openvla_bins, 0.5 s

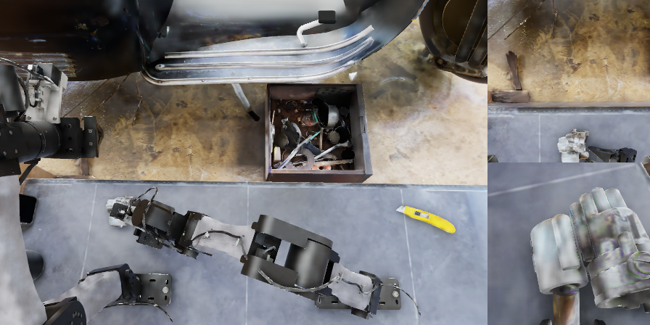R -263 149 869, -70 3 71, 27 -92 30, 28. L -311 -53 625, 1 -17 99, 100 3 -1, 92. Camera 885, 0 -30 -95

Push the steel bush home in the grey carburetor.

128 128 129 128 128 128 79 128 128 128 128 128 128 255
